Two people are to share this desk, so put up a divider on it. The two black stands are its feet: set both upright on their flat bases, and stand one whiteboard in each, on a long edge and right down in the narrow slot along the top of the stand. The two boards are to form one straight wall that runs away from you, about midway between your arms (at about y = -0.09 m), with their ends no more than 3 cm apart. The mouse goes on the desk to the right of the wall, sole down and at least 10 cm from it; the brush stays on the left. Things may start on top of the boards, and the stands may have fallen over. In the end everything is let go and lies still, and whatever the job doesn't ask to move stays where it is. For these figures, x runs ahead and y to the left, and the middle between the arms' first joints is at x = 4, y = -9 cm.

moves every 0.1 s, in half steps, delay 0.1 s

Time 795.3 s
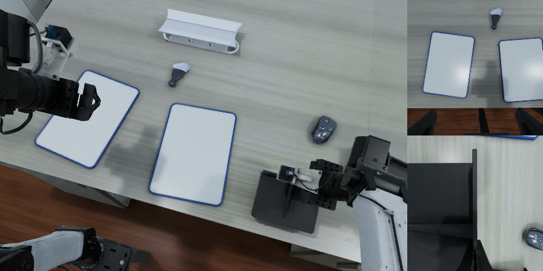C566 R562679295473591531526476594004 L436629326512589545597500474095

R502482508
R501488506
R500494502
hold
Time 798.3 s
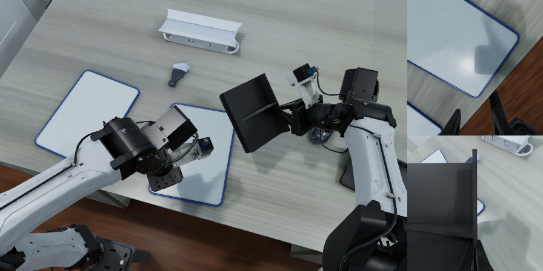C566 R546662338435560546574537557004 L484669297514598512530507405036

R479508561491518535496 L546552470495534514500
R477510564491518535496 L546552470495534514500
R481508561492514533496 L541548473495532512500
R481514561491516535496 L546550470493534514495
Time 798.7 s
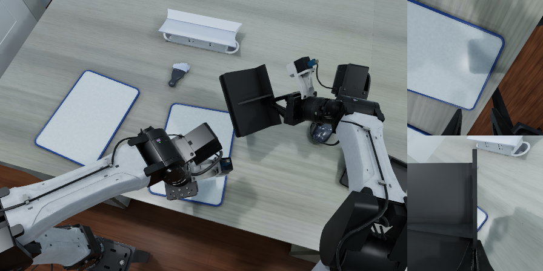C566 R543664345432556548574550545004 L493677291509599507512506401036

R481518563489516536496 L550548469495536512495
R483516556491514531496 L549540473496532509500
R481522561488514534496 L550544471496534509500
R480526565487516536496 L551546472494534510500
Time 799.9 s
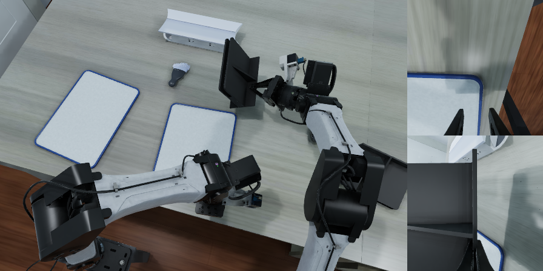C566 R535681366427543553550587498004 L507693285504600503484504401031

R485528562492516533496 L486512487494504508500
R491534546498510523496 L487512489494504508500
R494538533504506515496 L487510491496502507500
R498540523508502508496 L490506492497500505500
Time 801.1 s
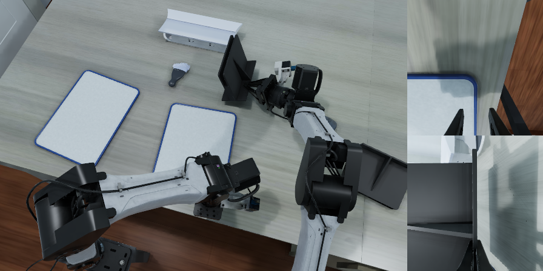C566 R533691374426537556537592487004 L505695284501600500482501402031

R499506504508498500496
R501504504508498500496
R501502504506500499496
R500512502
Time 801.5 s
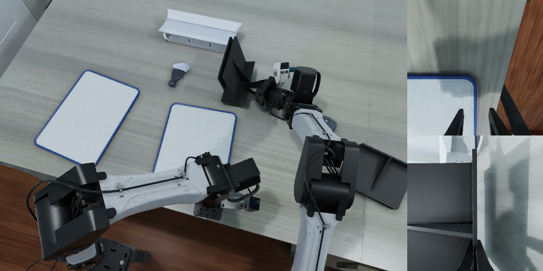C566 R533692375425535557536593491004 L505695284501600500482501402031

R501522498
R501530498
R501530496
R501524496
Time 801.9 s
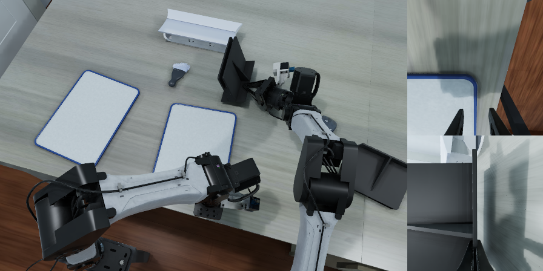C566 R533695375425535557536593491004 L505695284501600500482501402031

R501516496
R501512496498500500514
R501510496498500500513
R501512496498500499511
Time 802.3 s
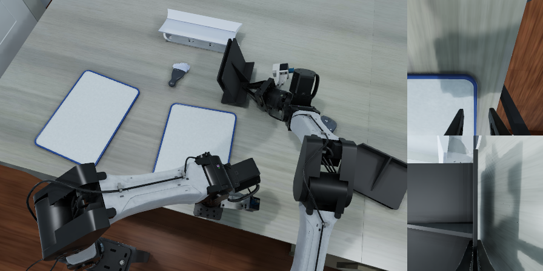C566 R532694375425533557536593493015 L505695284501600500482501402031

R503518495
R516518483494502500500
R530518474494502500500
R542514464
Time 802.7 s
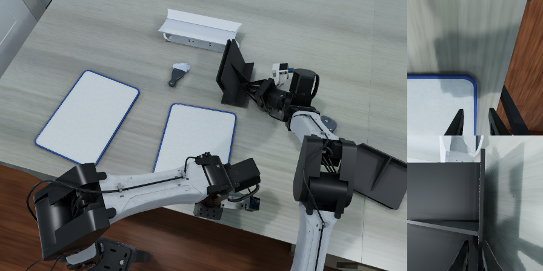C566 R532697373424534556536593491016 L505695284501600500482501402031

R551494466
R558470469
R556462469
R546454472
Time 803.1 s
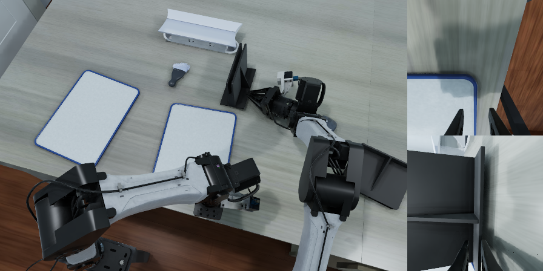C566 R539698369424534556535593490016 L505695284501600500482501402031

R535446476
R520446482
R517446485
R517450487
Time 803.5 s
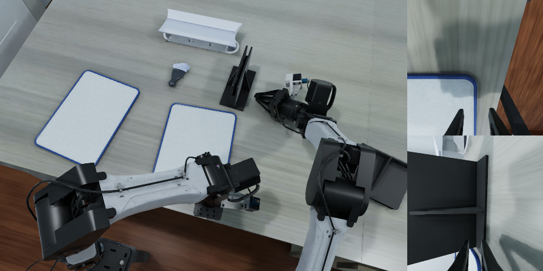C566 R542695366425535556535593490016 L505695284501600500482501402031

R521452486
R523452486
R523450486
R521450486
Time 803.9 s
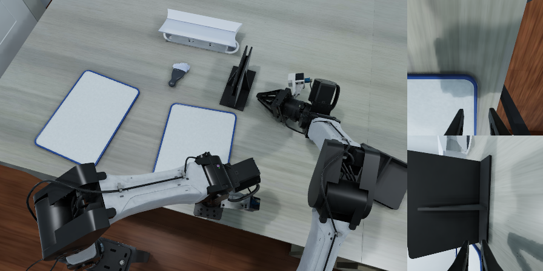C566 R543694365424535556535593490016 L505695284501600500482501402031

R517454487
R514460490
R510464491
R511466493
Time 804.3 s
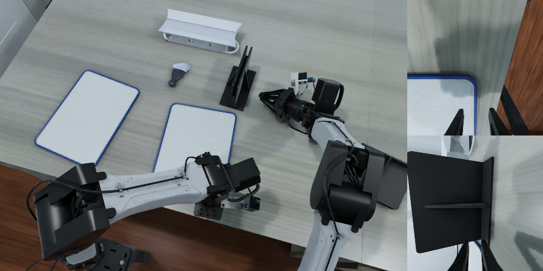C566 R545692364424535556535593490016 L505695284501600501482501402031

R511466493
R511466493
R509468496
R506476499
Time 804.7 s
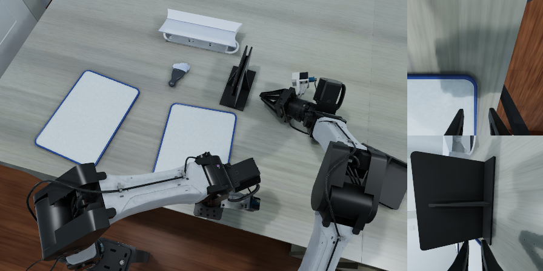C566 R546689364425535556536593491016 L505695284501600501482501402031

R502492500
R500506498
R500510498
R500508500
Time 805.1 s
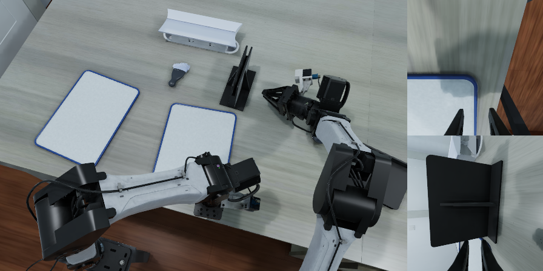C566 R546687364425534556536593491016 L505695284501600501482501402031

R500508500
R500508500
R500506500
R500506500
R500506500
R500506500
R500506500
R500506500
R500506500
R500506500
R500506500
R500506500
R500506500
R500506500
R500506500 L496512499
R500506500 L494528500
R500504500 L489544497
R500504500 L482556494
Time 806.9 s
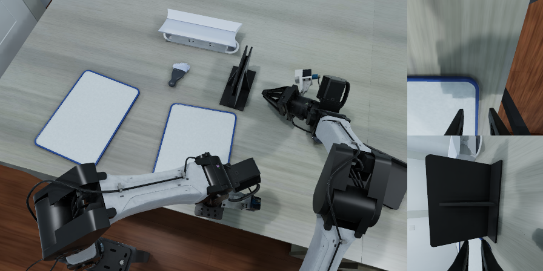C566 R546687364425534556536593491016 L506697284503600501482502402031

R500504500 L484546496
L491536498
L493532498
L489534497498502507500
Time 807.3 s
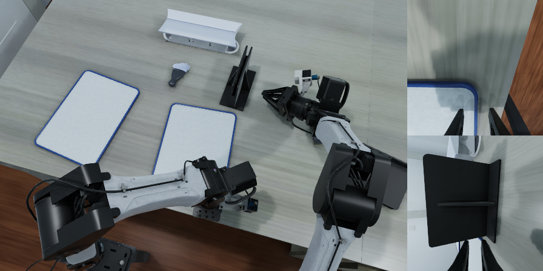C566 R546688364425535556536593491016 L506699284505600502482503402031

L475538473496510509500
L463538454496516509500
L454536435496522509500
L453526430496524507500
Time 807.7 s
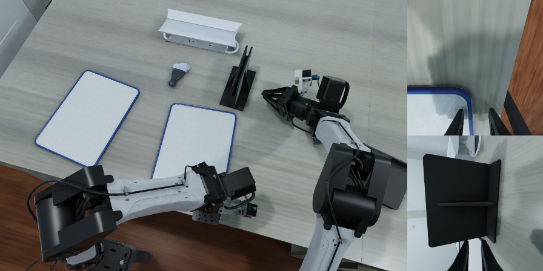C566 R546688364425535556536593491016 L505702280505600503477504403031

L447530423494526510500
L442532420493528512500
L440534418491528515500
L435534418489526515500
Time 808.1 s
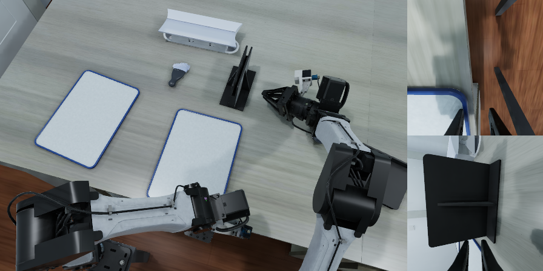C566 R546688364425535556536593491016 L502702271508600506465508407031

L433530416488526518500
L428528413488526518500
L427524418488524519500
L428526421488522519500
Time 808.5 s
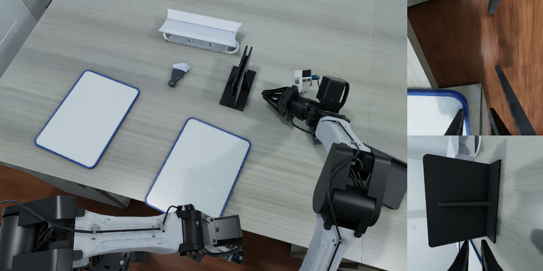C566 R546688364425535556536593491016 L498702260509599506452509413031

L438528446488514519500
L446526466490506519500
L455494485490500517500
L459464492492500517500
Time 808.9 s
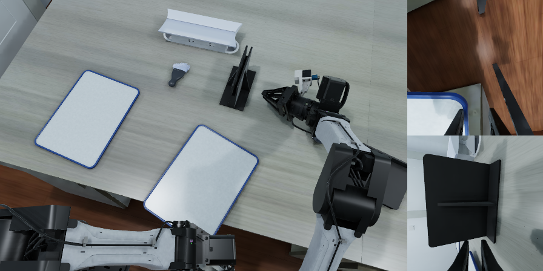C566 R546688364425535556536593491016 L496703255508600504446507416031

L461452493503494512500
L467454494516490506500
L472476497529486499508
L474494505540480496508
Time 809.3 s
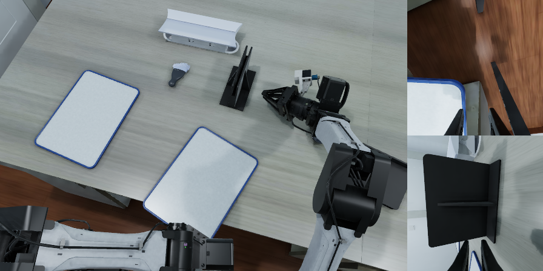C566 R546688364425535556536593491016 L493696253507600505447509416033

L479506514547474492509
L476510521551470491505
L481508523552470487508
L484504525554468486506
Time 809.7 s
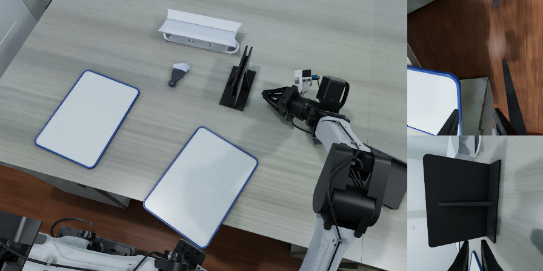C566 R546688364425535556536593491016 L492694250513595527454530416045

L482506527556468486508
L478506528559468487505
L481498530560468485508
L485492529560470483506
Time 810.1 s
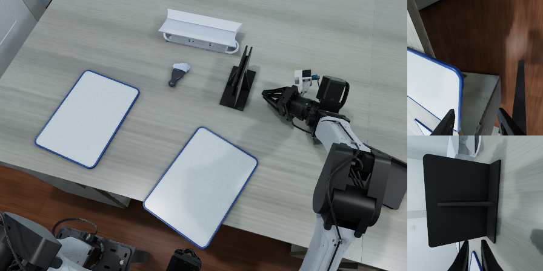C566 R546688364425535556536593491016 L490696249514585550466552422054

L490488527561472480506
L489488528561474480500
L487496530561474480500
L488502532561476480500
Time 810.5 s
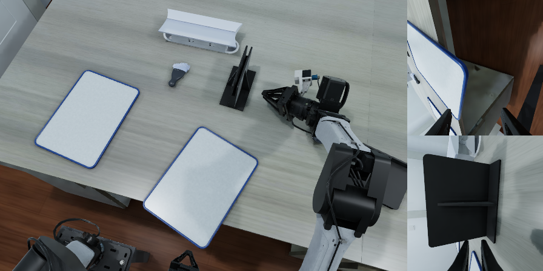C566 R546688364425535556536593491016 L490697248514570570480572433060

L488498532548482486500
L490496532542488487500
L491492529537490491500
L492496527537492492500
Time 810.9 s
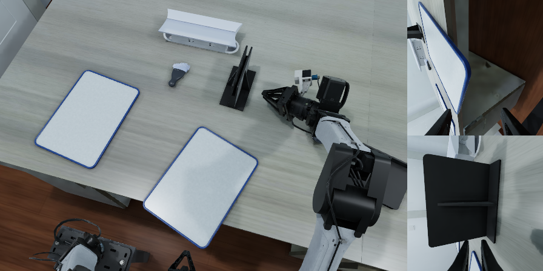C566 R546688364425535556536593491016 L490700250512556582492583444060

L489498523534494497500
L488496524535496499500
L488496524535496499500
L489492523532498502500
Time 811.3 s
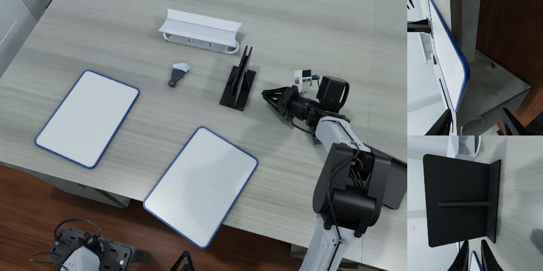C566 R546688364425535556536593491016 L491703250510548587499588452060

L488488524526500506500
L489482521520502507500
L489482521518504508500
L489484521517504510500
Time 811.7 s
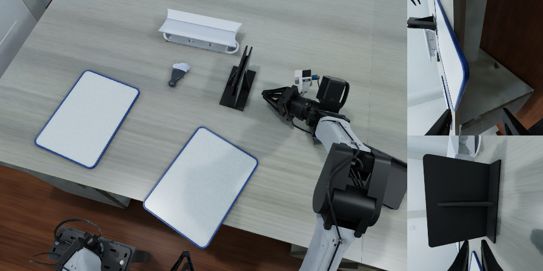C566 R546688364425535556536593491016 L490703251509544589502589455060

L500500500500500500500
L500500500
hold
hold
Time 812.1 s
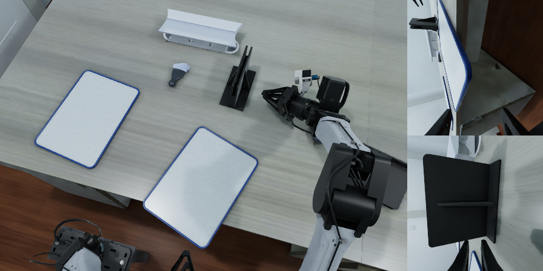C566 R546688364425535556536593491016 L491703251510543590502590456060

hold
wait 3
R502486485506504490500 L500502523503502503500
R505472470512506481500 L500502548508504506500
R508448450519512470510 L500500570512506507500
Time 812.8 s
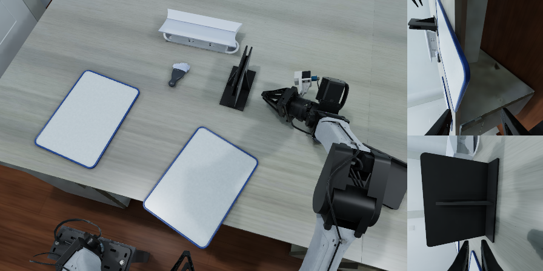C566 R546691360426537556537592488016 L490704253509543590500590456060

R512408451535512458510 L506496581514508507500
R518384456543514452511 L517492572511510503500
R519384460547514449507 L523492564508512500500
R520400456543516450510 L526490559505510497500
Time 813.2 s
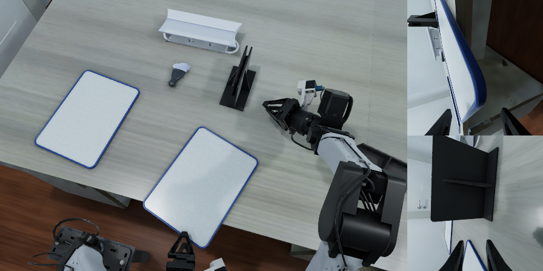C566 R547680350436542565552585496031 L489705265506540592496592461060

R519416452539516451507 L523490556505510497500
R520420449537516449509 L522490536505510495500
R518416450537516449506 L519492518505510495500
R516412448537516449509 L517486504505508495483
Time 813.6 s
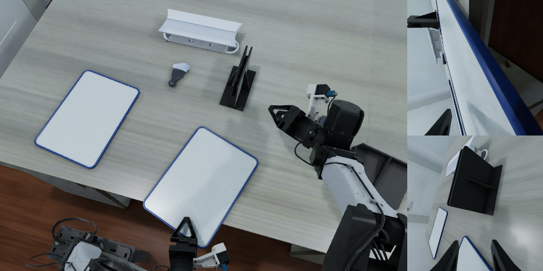C566 R549670339451544575569573502043 L490704272507540592495592461060

R513412447537516449506 L511478503505506497484
R513416447537516449510 L509472504505506497478
R513420445535516450507 L507468504505506497486
R515420445533516450510 L505466505506504499479
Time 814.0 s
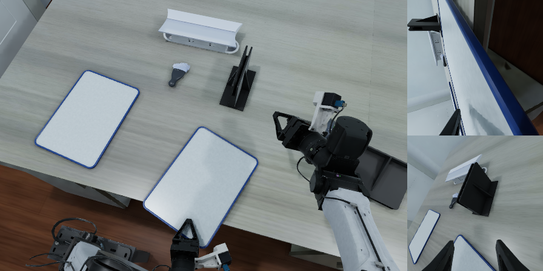C566 R551659329466541584583555507054 L492703272509540591496592460031

R514420443533516452506 L501464506506504500486
R515424438531518453509 L500458506508504500476
R514432434527518454506 L501460504503502497481
R511454456518514464500 L502480500494498493486
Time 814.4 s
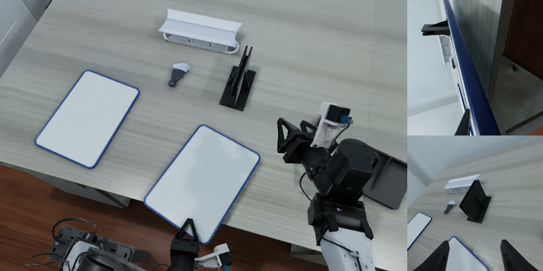C566 R552647319479532593594534509065 L492695274513532594491595469013

R513456455516516465507 L501472506489494490489
R514458451516516465507 L503456514487492491491
R512458443518516464508 L505440521487490491492
R513450445520516464505 L504436524488490493494
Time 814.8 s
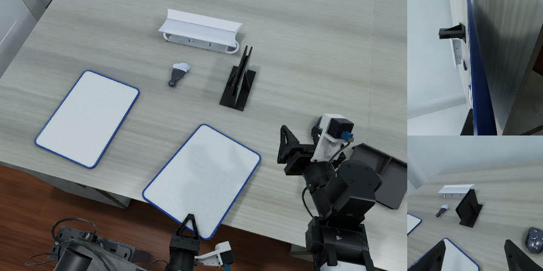C566 R553639312489525596598518506074 L494685276515529594495596471006

R510462460515514471500 L499452521489492499495
R510476468509512477500 L496442526497496505495
R510484473505510480500 L499426529504498507495
R508486475504508484500 L505420528507500504495
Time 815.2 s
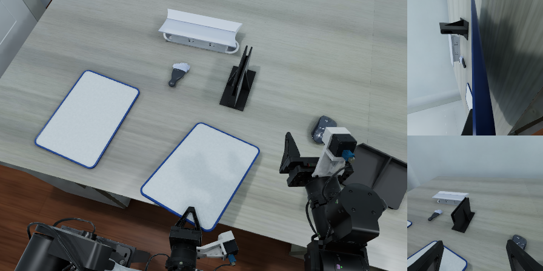C566 R554634307496518598600506503076 L493678279510536593498593464006

R504488483505506488500 L509406529511504501495
R503494489502504493500 L507398529515504502495
R500498494501504496500 L506412525515504502495
R501498496 L507406529515502496495
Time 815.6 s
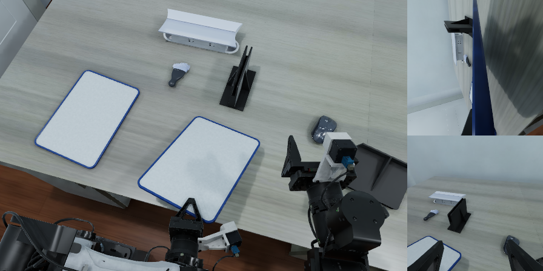C566 R554633305498517599600502502076 L494667282509538592498593462006

R501496496 L505400534514502492495
R501496496 L504412530516502490495
R501496496 L503408545512498476495
R501496496 L502414557512494468495
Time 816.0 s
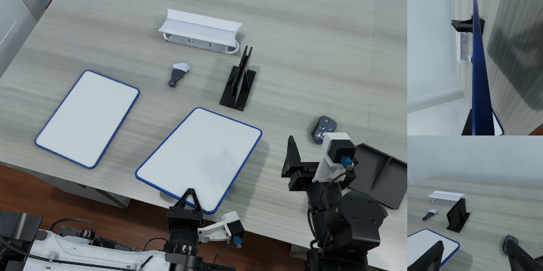C566 R554632305499517599600501501076 L494659286510539592500592461006

L504424555512492468495
L505424559510490460495
L506428563510488458495
L507440552509490463495
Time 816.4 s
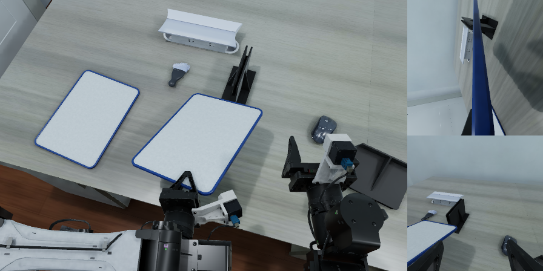C566 R555632304500516599600501500076 L493650294510539592515590460006

L504434557507488457495
L507432560505488453495
L511444549506492457495
L506434556505488453495
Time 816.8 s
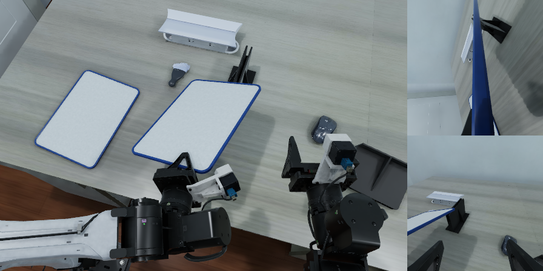C566 R555632304500516599600501500076 L491645304509539592531587460006

L510428562504488445495
L510420572502486437495
L508408580503482431495
L514398579506484426495
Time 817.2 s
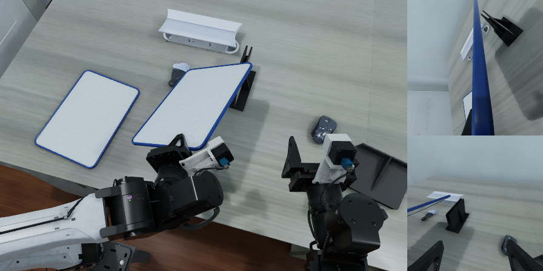C566 R555632304500516599600501500076 L488642313507542590546579460006

L519394580507486422495
L519400580507486422495
L519404582507486422495
L523408583507486422495
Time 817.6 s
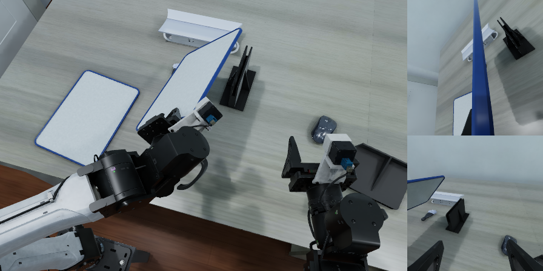C566 R555632304500516599600501500076 L486634324509544589567564462006

L524412585507486422495
L524412585509486421495
L522408587511484421495
L524406587513484420495
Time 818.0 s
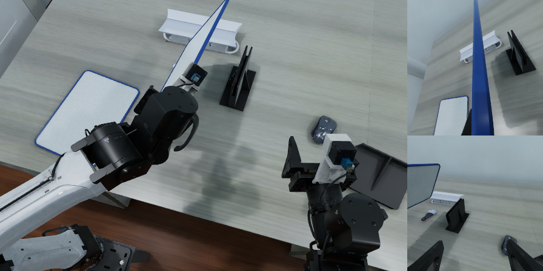C566 R555632304500516599600501500076 L485631336510547587584543467006

L525402589513484420495
L536406586515488424495
L546406583516490428495
L567416569519496437495
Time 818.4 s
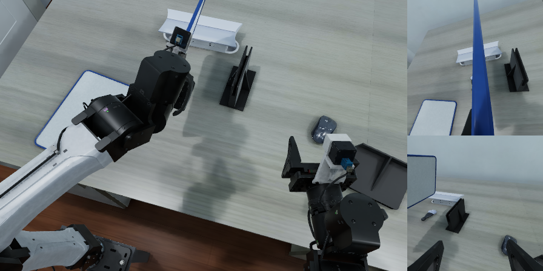C566 R555632304500516599600501500076 L487628347513549586594520474006

L578420561519498446495
L565420545522500455495
L561420536525500462495
L556420527526502466495
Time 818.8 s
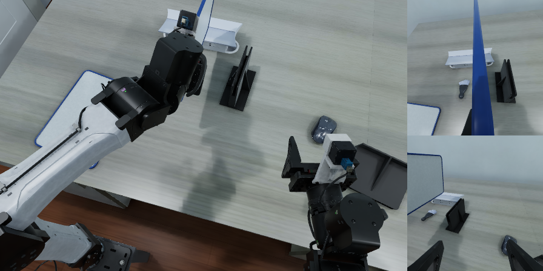C566 R555632304500516599600501500076 L493629352517550585596509475006

L558418526527502468495
L551418528527502470495
L544418528527500470495
L542418526527500470495
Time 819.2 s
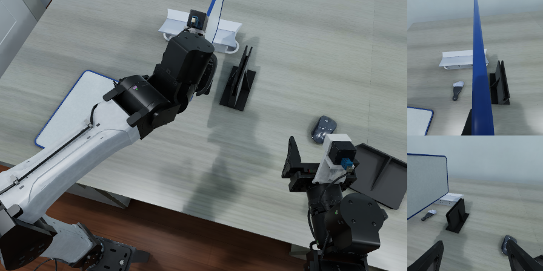C566 R555632304500516599600501500076 L498630353519550584596508473006

L544416526528500472495
L544416526528500472495
L542418526528500472495
L539418525526498473495
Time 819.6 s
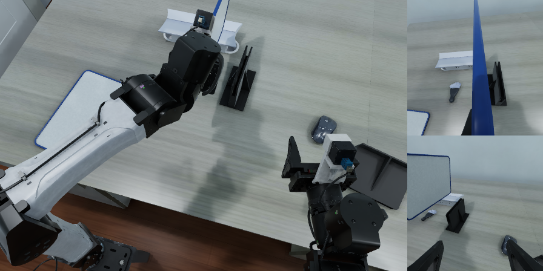C566 R555632304500516599600501500076 L502630353521550584596508472006

L533418525526498473495
L529418524526498473495
L520420522526496473495
L520420522526496473495
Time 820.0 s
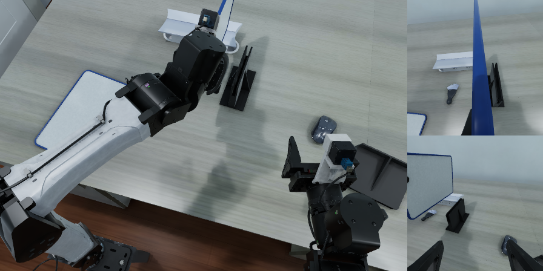C566 R555632304500516599600501500076 L503629354522550584595507471006

L520420522526496473495
L520420522527496475495
L520422522525498475495
L518430520523498478495
L513446517518498481495
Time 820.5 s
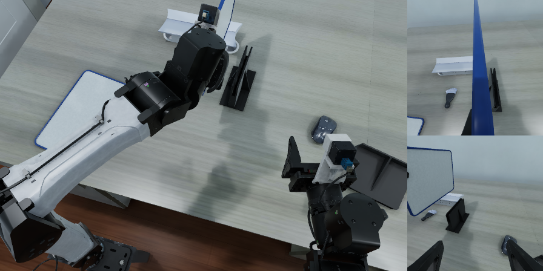C566 R555632304500516599600501500076 L505624355524544587596503472006

L509464512513498486495
L506476509510498491495
L506484507507500494495
L505490503
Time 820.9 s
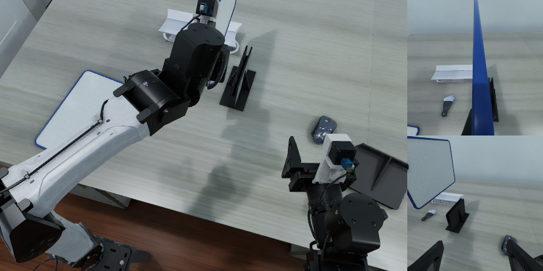C566 R555632304500516599600501500076 L506620356525538589596500473006

L502496501
hold
L502504500
L502504500
